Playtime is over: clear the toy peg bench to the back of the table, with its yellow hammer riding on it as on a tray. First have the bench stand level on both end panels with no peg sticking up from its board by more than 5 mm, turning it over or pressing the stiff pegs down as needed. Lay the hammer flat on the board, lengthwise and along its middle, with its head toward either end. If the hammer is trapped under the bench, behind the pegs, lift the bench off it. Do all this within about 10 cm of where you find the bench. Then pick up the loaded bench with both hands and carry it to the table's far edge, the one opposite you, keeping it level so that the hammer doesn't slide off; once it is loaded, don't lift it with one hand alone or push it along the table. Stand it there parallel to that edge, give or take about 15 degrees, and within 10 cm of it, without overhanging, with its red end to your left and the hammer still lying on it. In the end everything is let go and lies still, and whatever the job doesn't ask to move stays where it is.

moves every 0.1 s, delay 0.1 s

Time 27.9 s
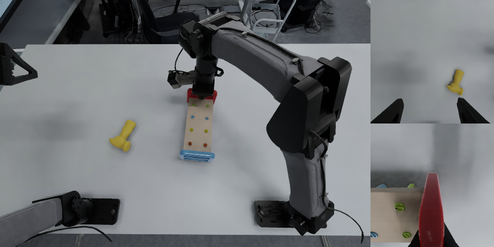C566 R513619333502600502505498600016 L414566307499587549600500502070

R492492485497476499490 L520529507505507501500
R493493484496479498490 L520529506505506501500
R497493487496484498490 L514518507506504501500
R497493486496485498490 L514519507506504501500
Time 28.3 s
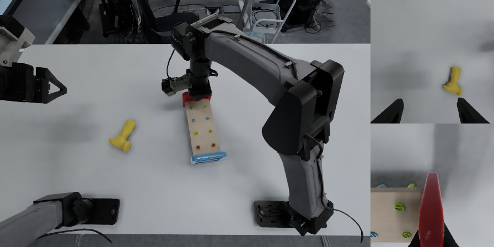C566 R509619331501600503482497598016 L422578307504588547600500492070

R497493484496484498490 L516522507505504501500
R495492482496482498490 L520530504504506501500
R497493483496486498490 L515521505504503501500
R497493483496485498490 L514520506505503501500
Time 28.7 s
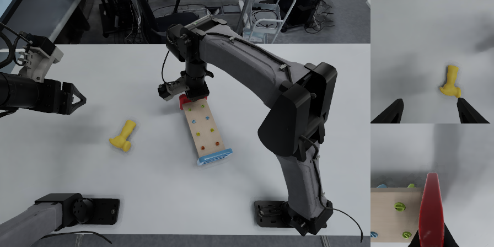C566 R505619330501600503467497594016 L428588306507588546599500484070

R497493483496485498490 L516521507506504500500
R496493482496483498490 L521530504504505500500
R497493484496486498490 L515522505504503500500
R497493483496485498490 L516521506505503500500
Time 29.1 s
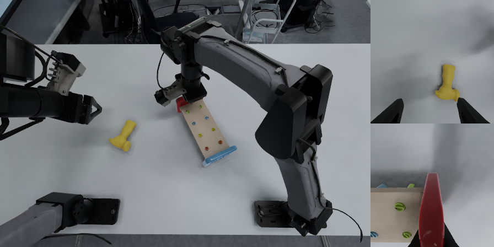C566 R502618328500600504454497589016 L433598306510589545597500477070

R497493482496485498490 L517523507505504500500
R496494481496483497490 L522531504504506500500
R498494482496486497490 L516522505504504500500
R497493482496485497490 L514523506504503500500
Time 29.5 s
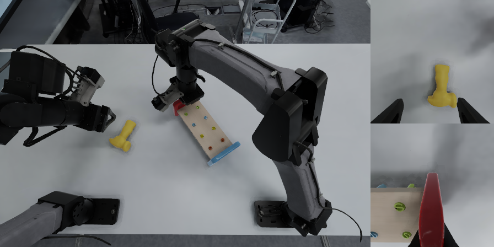C566 R499618325500600504442497581016 L439607305514589544595501470070

R497493481496483497490 L515527507503503500500
R496493481496482497490 L517535504501504500500
R494493478496478497490 L512540503
R492494476496475497490 L507539505502500500500
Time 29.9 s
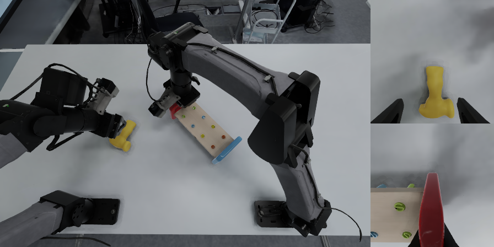C566 R495618323500600504432496573016 L444615304516589543593501465070

R497494479496481497490 L504526507
R495496479497480497490 L503523509502499500500
R495497480497480498490 L503521509
R497497482497483498490 L502520506
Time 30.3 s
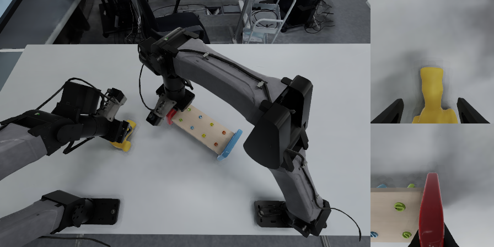C566 R490618319499600505417497555016 L445627304516590541593500463070

R498500483497486498490 L501520503500499500500
R501502485497489498490 L502516504
R502504486497491498490 L502517503500499500500
R503504487497493498490 L501516501
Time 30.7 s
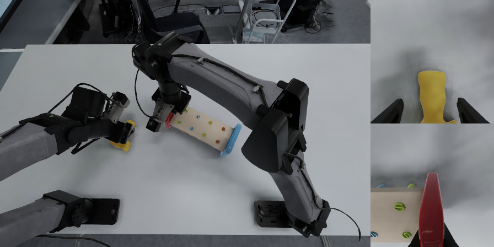C566 R488619316499600504410497544016 L445633305516590541593500463070

R503501488497495498490 L501511501
R504501490497496498490 L501506501
R506503490497497498490 L501504501
R507506490496498498490 L501504500
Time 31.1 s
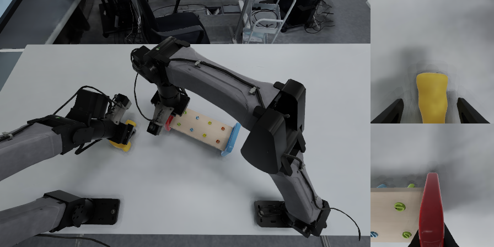C566 R487620315499600504408497540016 L445635305516590541593500463070

R508508489496498497490 L500505499
R507505490497499498490 L500505498
R506502491497499498490 L500504498
R505500492 L500502499
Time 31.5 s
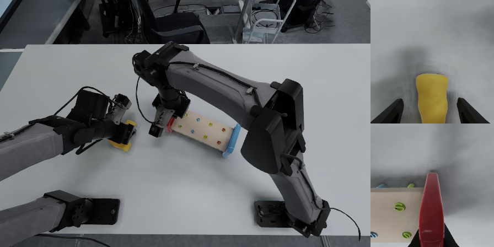C566 R488623314500600503408499539016 L445636305516590541593500463070

R504498493
R504498493
R504498493
R504498493
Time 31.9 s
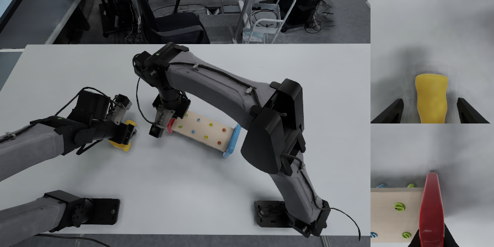C566 R488624314501600502408500539016 L446636305516590541593500464070

R504498493
R504498493
R503498494
R503498495
R503498495
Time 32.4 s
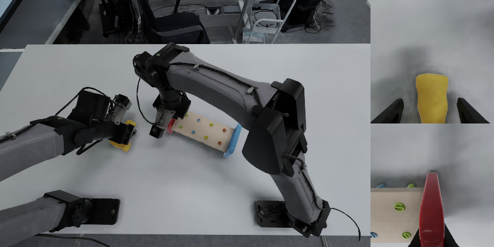C566 R488624313501600502408500538016 L445636305516590541593500464070

R503498495
R502498495
R502498496
R502498496
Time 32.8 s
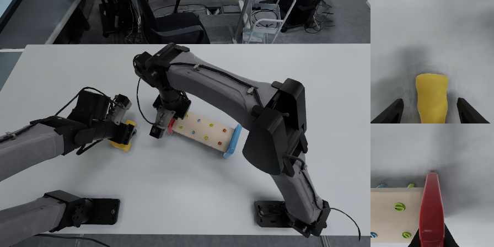C566 R488624313501600502408500538016 L445636305516590541593500464070

R502498496
R502498496
R502499497
R502499499
R502499501
R501499502
